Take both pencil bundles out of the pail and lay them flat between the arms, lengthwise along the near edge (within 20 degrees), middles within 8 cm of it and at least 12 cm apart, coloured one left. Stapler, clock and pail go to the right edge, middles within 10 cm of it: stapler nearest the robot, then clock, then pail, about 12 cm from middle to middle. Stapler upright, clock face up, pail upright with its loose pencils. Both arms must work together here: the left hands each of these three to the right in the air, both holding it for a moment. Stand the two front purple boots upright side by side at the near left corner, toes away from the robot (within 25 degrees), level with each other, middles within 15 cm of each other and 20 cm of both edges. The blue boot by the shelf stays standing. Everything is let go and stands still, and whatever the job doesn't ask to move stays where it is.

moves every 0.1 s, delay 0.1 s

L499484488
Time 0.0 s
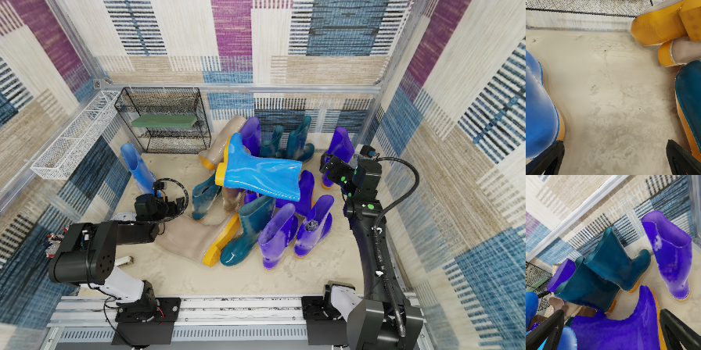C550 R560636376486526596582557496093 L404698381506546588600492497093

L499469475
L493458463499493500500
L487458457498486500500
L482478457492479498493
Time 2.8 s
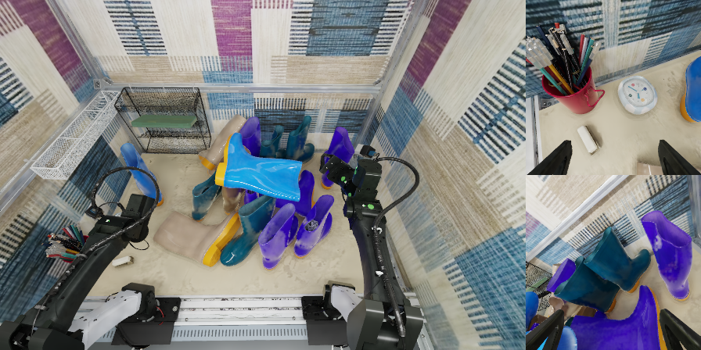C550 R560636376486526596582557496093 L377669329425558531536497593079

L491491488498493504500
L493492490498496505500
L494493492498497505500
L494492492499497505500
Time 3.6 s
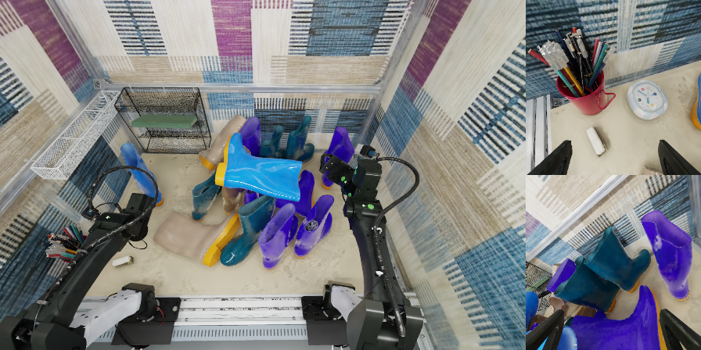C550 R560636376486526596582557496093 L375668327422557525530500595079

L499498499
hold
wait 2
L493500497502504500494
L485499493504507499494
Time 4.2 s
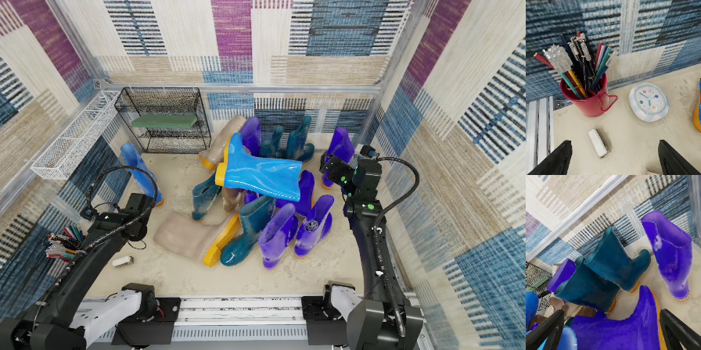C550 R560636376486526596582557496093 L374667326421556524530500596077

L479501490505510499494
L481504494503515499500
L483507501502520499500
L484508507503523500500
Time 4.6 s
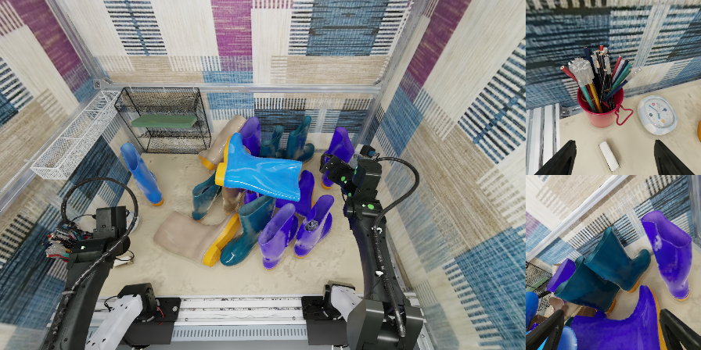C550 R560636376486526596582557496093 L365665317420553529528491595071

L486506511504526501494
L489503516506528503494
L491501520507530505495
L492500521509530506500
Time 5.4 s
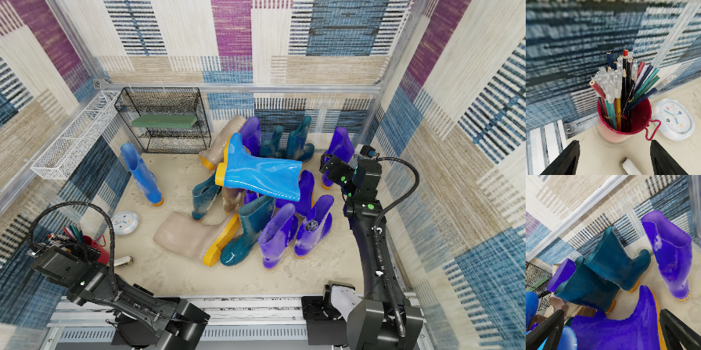C550 R560636376486526596582557496093 L352670307426550545543483589063

L490496512512532513500
L489498509513532514500
L486500512514532516500
L484501517514531518500
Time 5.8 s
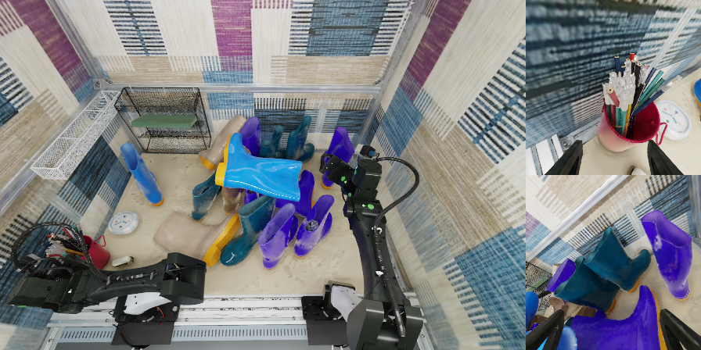C550 R560636376486526596582557496093 L346674303433543560555475580059

L484501527510525518500
L484499534506519518500
L488492532503513517500
L489487526503509515500
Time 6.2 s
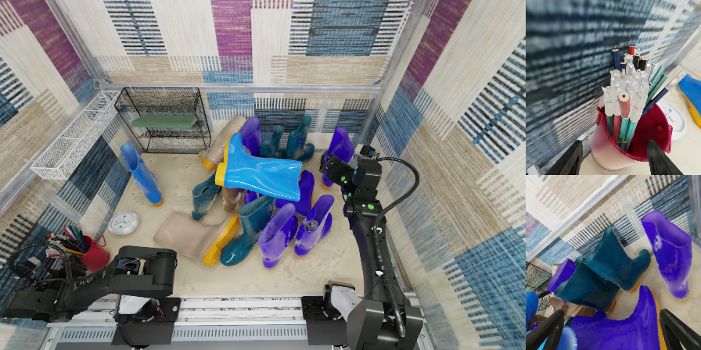C550 R560636376486526596582557496093 L341681309444535575569470566059

L488489518503504511500
L490495517502503508500
L495497514502504506500
L499497509502504506500
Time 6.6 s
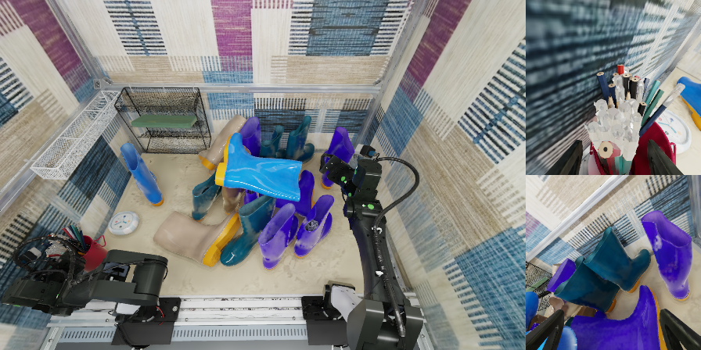C550 R560636376486526596582557496093 L337679314443531576573475564059

L502496506502504505494
L504497507502504504494
L505498507502504503488
L505498507502505504488
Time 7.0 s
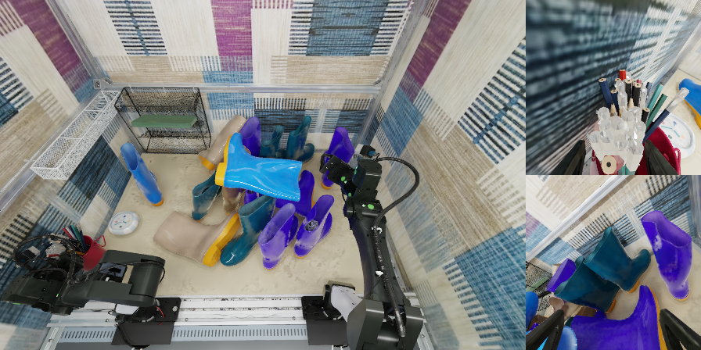C550 R560636376486526596582557496093 L336679314442530576572476565051

L505498506502505503488
L504497506502504503488
L503497505501503502488
L502499503501502501488
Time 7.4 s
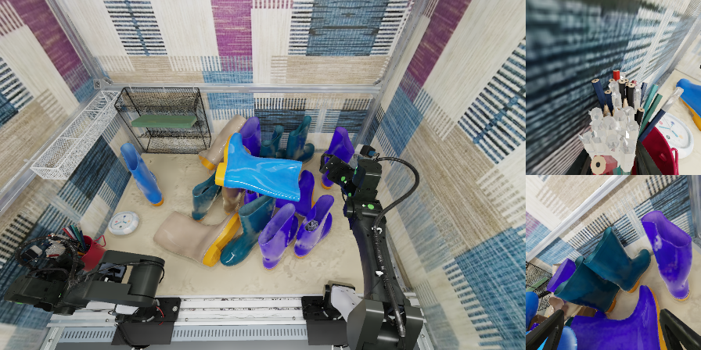C550 R560636376486526596582557496093 L336679315443527578575477563033

L501499501500501500488
L500500500500501500488
L500500500500500500494
L500500500500500499494
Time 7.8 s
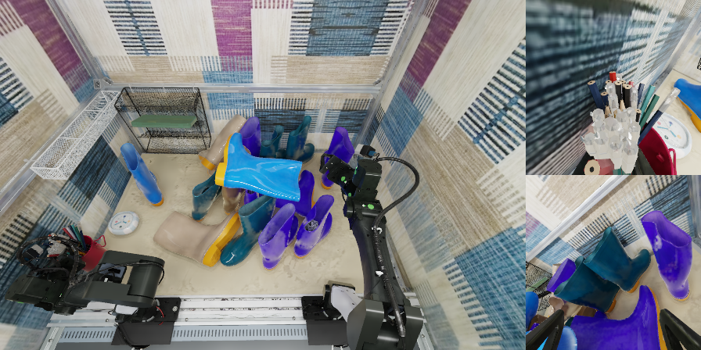C550 R560636376486526596582557496093 L337679316444527578575477562028

L501487500500500500494
L502474501499500501504
L505458502498500504500
L506444503498500508500
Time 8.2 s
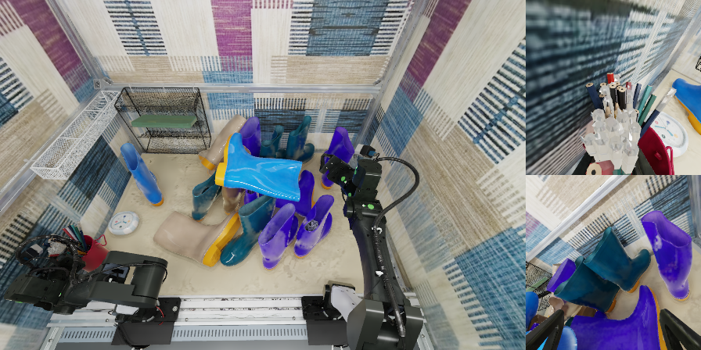C550 R560636376486526596582557496093 L338677316444528578575476562028

L508436504497500510500
L510438504496500509500
L511442504495499507500
L512444503494498507500
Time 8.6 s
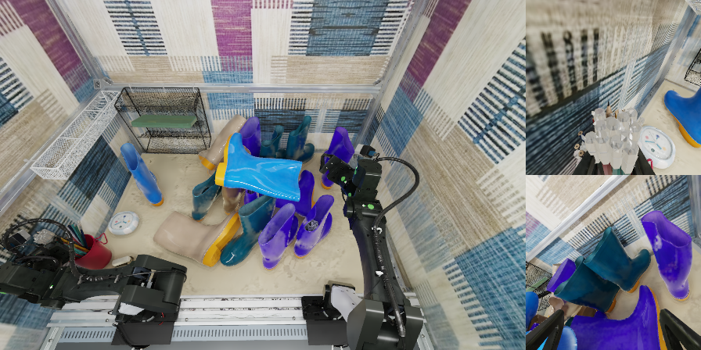C550 R560636376486526596582557496093 L340656318443521580579487560028

L508464500495497505500
L504484497496496502500
L499500495497495499500
L498501496497496499500
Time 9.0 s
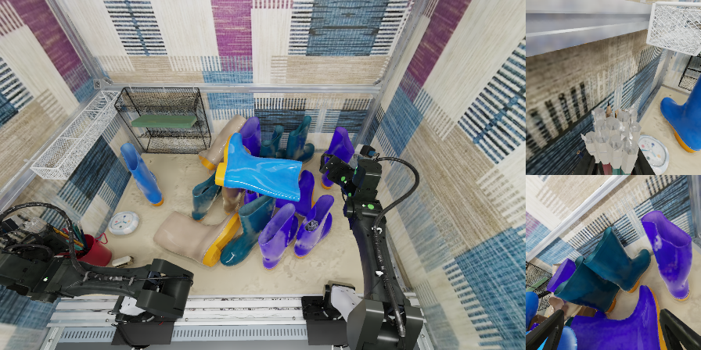C550 R560636376486526596582557496093 L344644319443520580580493559028

L497498496498496500500
L498496497498497501500
L498494497498498502500
L499494498499499503500
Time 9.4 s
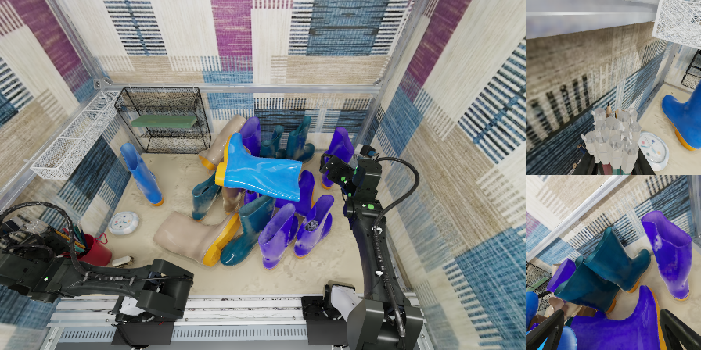C550 R560636376486526596582557496093 L344645318441522578579492561028

L499495499
L499497500
L499498500
L500498500
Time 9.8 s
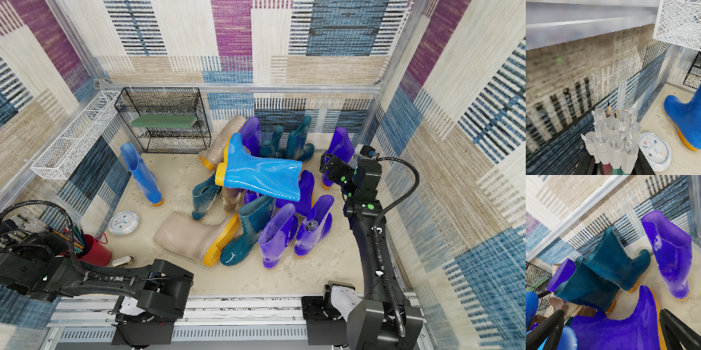C550 R560636376486526596582557496093 L343645318440522577578494562028

L500497500
L500498500
hold
hold
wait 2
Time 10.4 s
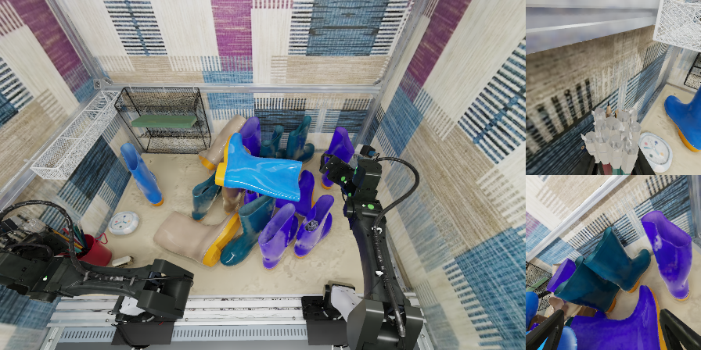C550 R560636376486526596582557496093 L343644318440522577578495562028

hold
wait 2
L513494507495504502500
L525488513491508504500
L529485515489509505500
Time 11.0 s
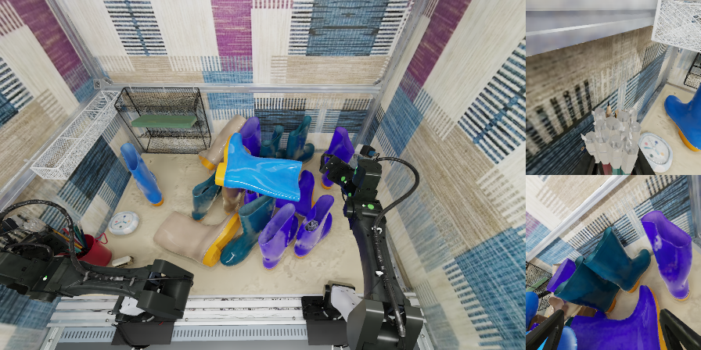C550 R560636376486526596582557496093 L344643319442522578580497560028

L535490514486510506500
L538502512483510504500
L531510508484508502500
L531517506483508501500
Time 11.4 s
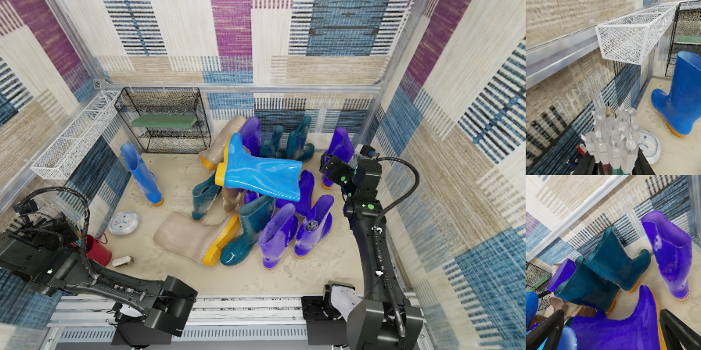C550 R560636376486526596582557496093 L357636325451524584587513548028

L533521505481508502500
L528518503484507502500
L531517501483508504500
L531520498481508505500
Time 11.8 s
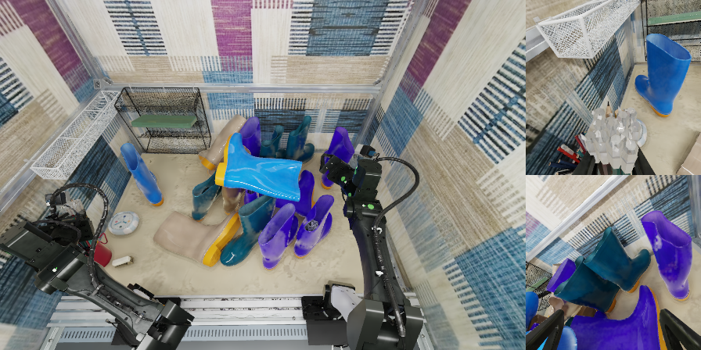C550 R560636376486526596582557496093 L367638329460533585591523534028

L525518498484507504500
L526519496483507505500
L526521494481508506500
L536523495479513507500
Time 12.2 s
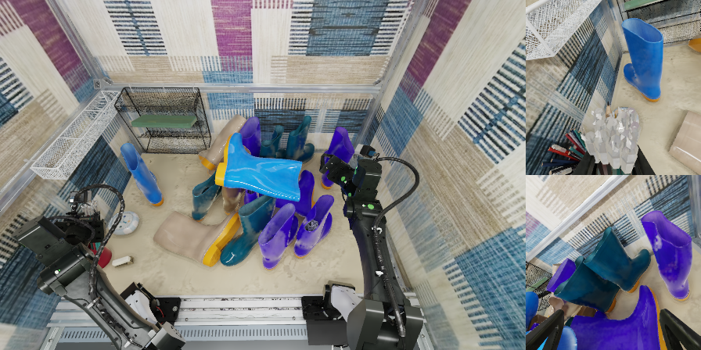C550 R560636376486526596582557496093 L377642330469543585593532518028

L535523492478513508500
L531524488478511509500
L528526487478510510500
L524527485478510510500
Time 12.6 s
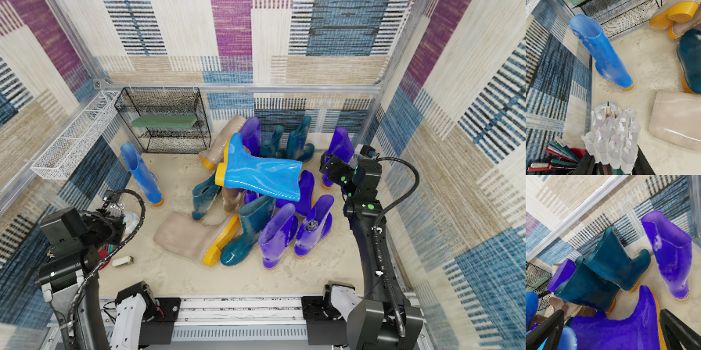C550 R560636376486526596582557496093 L392647331485555582591541490028

L521527484478509511500
L519527485478508511500
L520528485478509512500
L520528485479508512500
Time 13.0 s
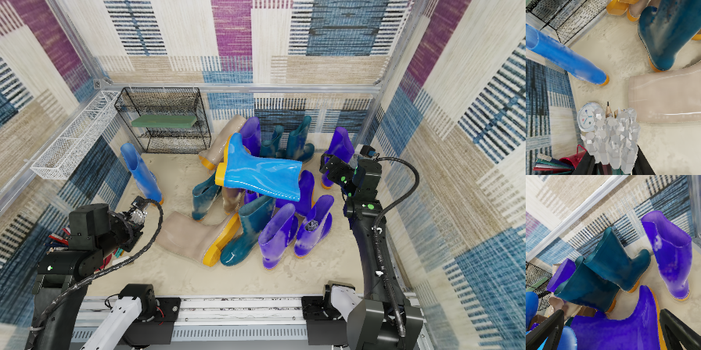C550 R560636376486526596582557496093 L405653329497568574581545462028

L519527484480508513500
L520525483481508514500
L521524483482509515500
L509517487487503512500
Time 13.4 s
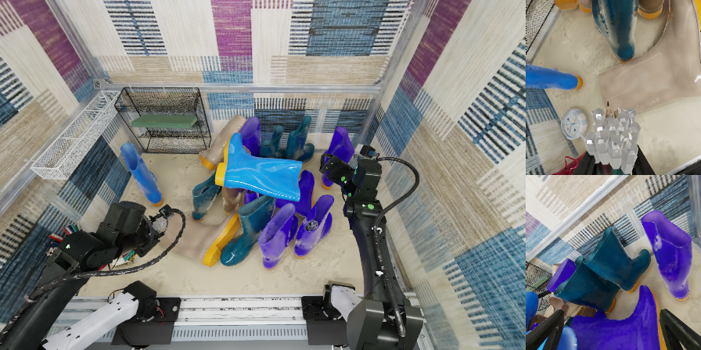C550 R560636376486526596582557496093 L418661326503580560566543438028

L508517487489503512500
L511517486489504513500
L511514486490506512500
L514517486489506513500
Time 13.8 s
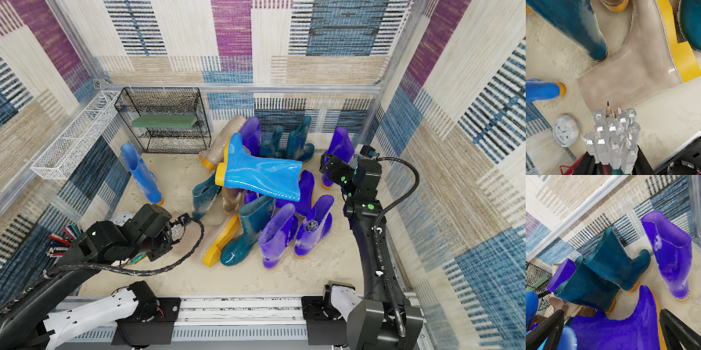C550 R560636376486526596582557496093 L427666322504587550553540426028

L514517485489506513500
L514515485491507513500
L515515484491507513500
L516518483490508514500
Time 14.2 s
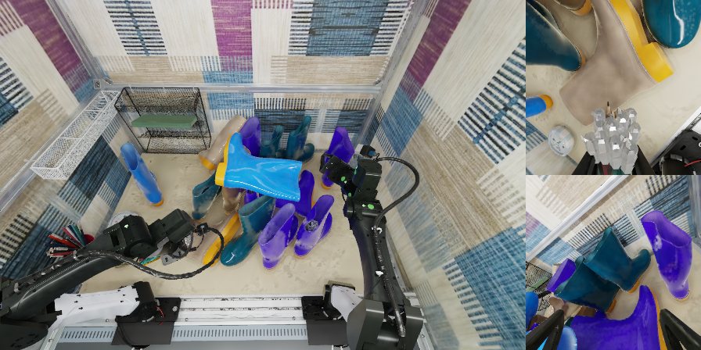C550 R560636376486526596582557496093 L436672319501592540540536416028

L515517483490508513500
L515519481489508513500
L515521479489508513500
L516522478489508513500
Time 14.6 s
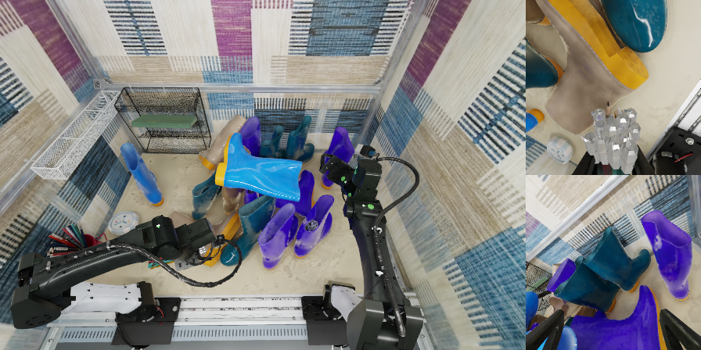C550 R560636376486526596582557496093 L445678314496595531527531409028

L512527476489506513500
L506530474489504512500
L502533472489503513500
L495527477491502512500
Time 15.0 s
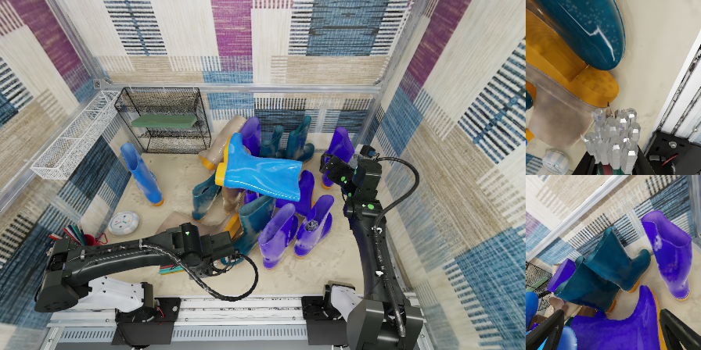C550 R560636376486526596582557496093 L454686307492597522516523404028

L486533480492499513500
L481537483493497513500
L478541484493497514500
L480539488494498512500
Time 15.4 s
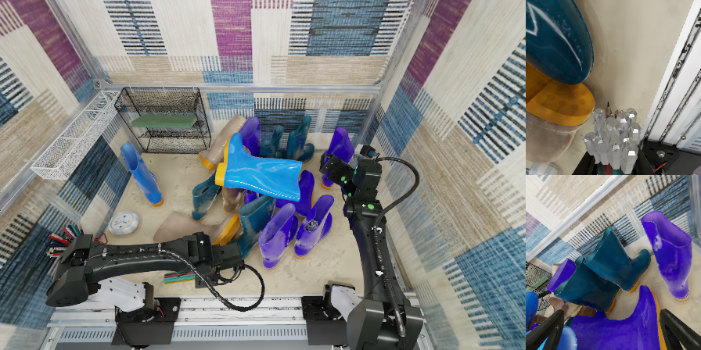C550 R560636376486526596582557496093 L455696302488598514513516402028

L483532492497498509500
L484526495499499508500
L484522496499499508500
L483518496499499509500
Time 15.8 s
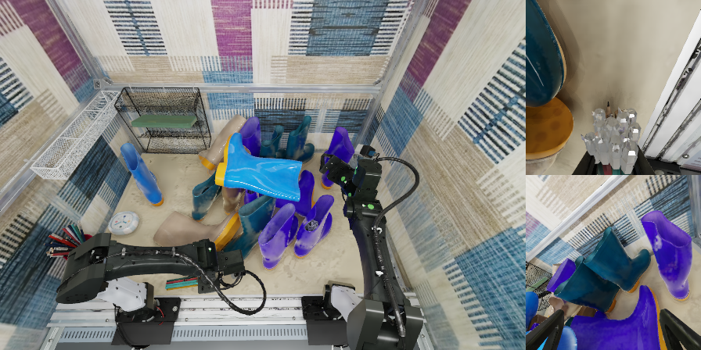C550 R560636376486526596582557496093 L455705300486598511514513402028

L481515496499499509500
L480513496499499510500
L478512496499499510500
L477513496499499511500
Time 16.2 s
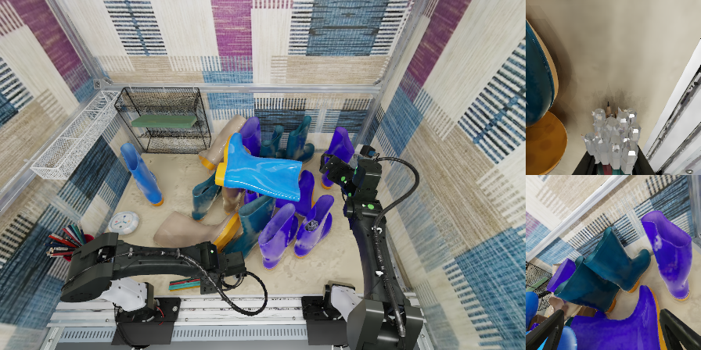C550 R560636376486526596582557496093 L456709300487599511514513402028

L476513495499499511500
L476513495499499511500
L476510495499499511500
L477507496499499511500
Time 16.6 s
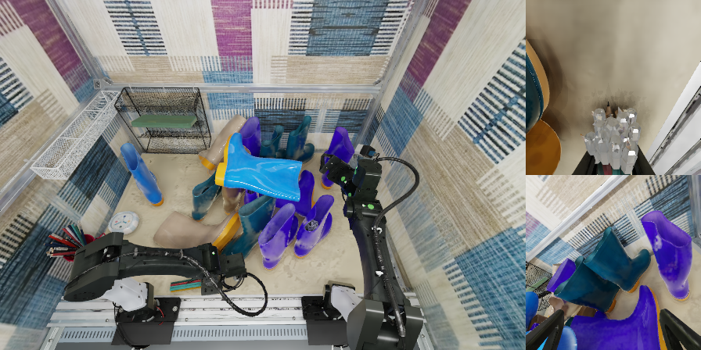C550 R560636376486526596582557496093 L456712300487599511514513402028

L478506496499499510500
L478506496499499510500
L478506496499499510500
L478506496499499510500
L480504496499499509500
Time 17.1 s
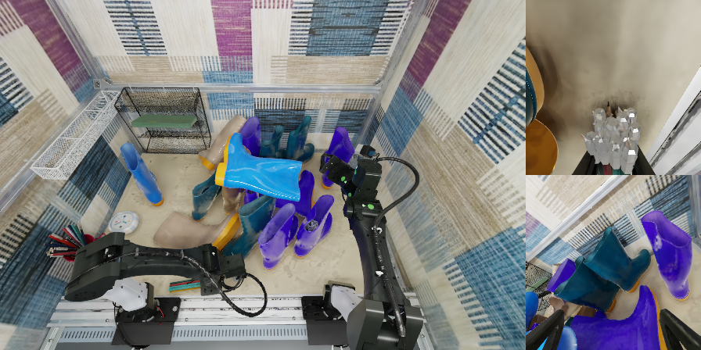C550 R560636376486526596582557496093 L455712300485598511514513402028

L485501498500500507500
L489499499500500505500
L492498500501500504500
L494499500500500503500
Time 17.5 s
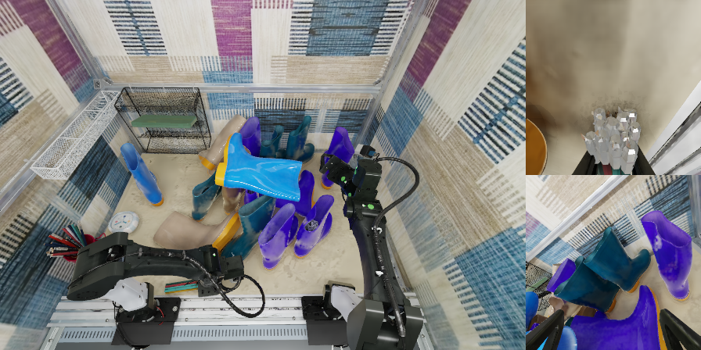C550 R560636376486526596582557496093 L452713299480598510514513402028

L496499500
hold
hold
hold
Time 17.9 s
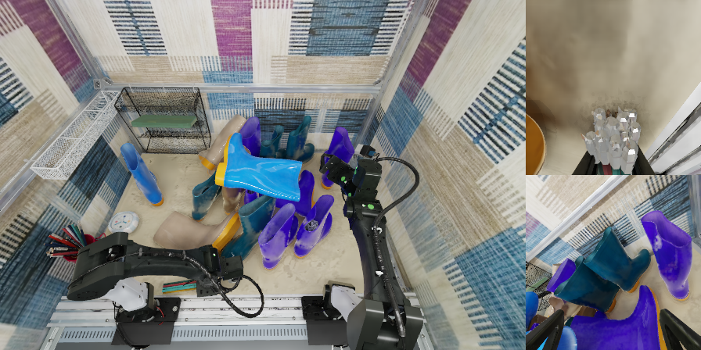C550 R560636376486526596582557496093 L450713299478597510514513402028

hold
hold
L501500500500501500515
L501500500500501500515
L501500500500501500510
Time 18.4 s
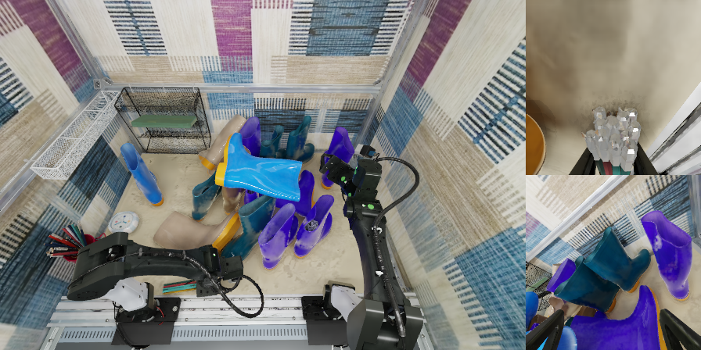C550 R560636376486526596582557496093 L450713299478597510514513402036

hold
L502500500
L502500500
L502500500
L502500500
L503481499501498499500
L505461497502497498500
L493455502507490497500
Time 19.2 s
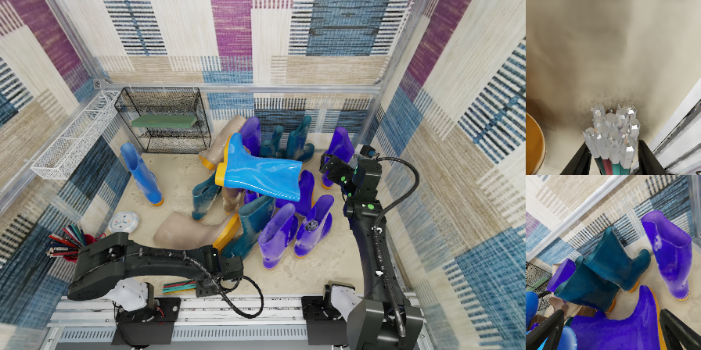C550 R560636376486526596582557496093 L450712299477597510513513402041

L478457507512483496500
L459470512515478498500
L452480516516476499500
L450487520516474500505
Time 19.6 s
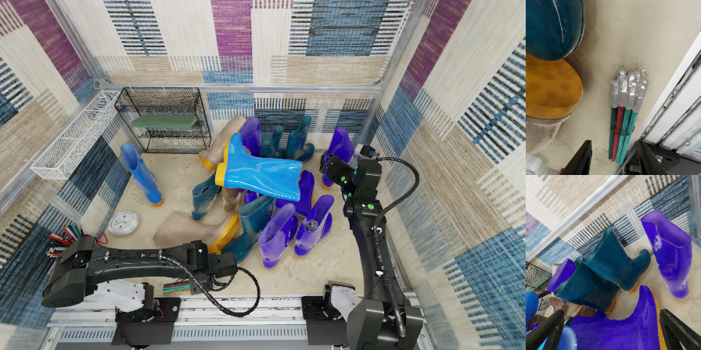C550 R560636376486526596582557496093 L446700301481597518525522406041

L453489522517474499505
L456490522518475498500
L456491522518476497500
L457491522519476497500
